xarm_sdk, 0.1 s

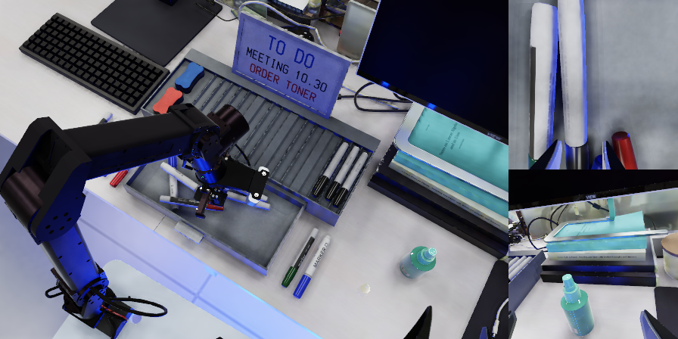R 241 -256 164, 98 19 -8, 18 -97 -17, 88. L 301 199 31, 3 -16 -99, -98 -19 0, 29. Camera 25 -26 867, 38 21 -90, 48 -88 0
right.set_servo_cartesian([240.7, -255.6, 164.4, -113.7, -79.2, -55.5])
right.set_gripper_position(850)
left.set_servo_cartesian([301.1, 198.7, 31.3, 179.8, -9.5, -79.2])
left.set_gripper_position(278)

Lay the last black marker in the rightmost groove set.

right.set_servo_cartesian([240.7, -255.6, 164.5, -113.3, -79.2, -55.9])
left.set_servo_cartesian([301.2, 198.5, 26.2, 179.8, -9.5, -79.2])
left.set_gripper_position(31)
